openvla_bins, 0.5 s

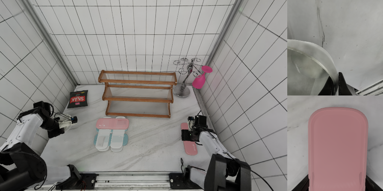R 298 272 780, 2 37 93, 100 5 -4, 72. L -495 220 708, -8 55 83, 49 74 -45, 9. Camera 791, 0 -65 -76

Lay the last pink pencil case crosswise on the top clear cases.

97 111 105 129 113 108 85 128 128 128 128 128 128 0
